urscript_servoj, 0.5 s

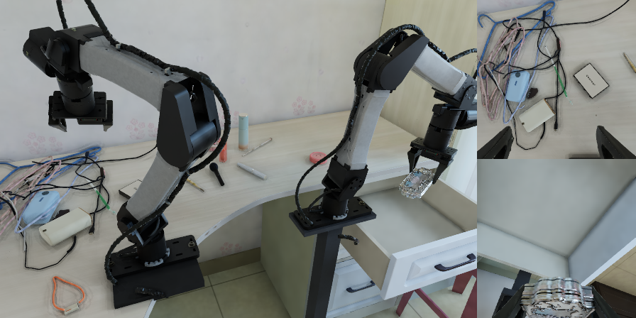R joints -90 98 68 -68 2 -27, -7 -498 77, -4 13 -99, -89 -46 -3, 57. L joints 41 56 71 -76 19 42, 191 325 263, 57 6 -82, -7 -99 -12, 81. Camera -614 244 605, 82 -29 -50, -33 -94 0
servoj([-1.5771, 1.7059, 1.1922, -1.1874, 0.0410, -0.4798]) # right
rq_move(99) # right
servoj([0.7197, 0.9695, 1.2407, -1.3240, 0.3345, 0.7380]) # left
rq_move(34) # left

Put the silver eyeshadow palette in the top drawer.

servoj([-1.6602, 2.1200, 1.0860, -0.6580, 0.1285, -0.6094]) # right
rq_move(133) # right
servoj([1.2000, 1.2411, 1.4350, -1.4612, 0.4222, 0.9083]) # left
rq_move(30) # left
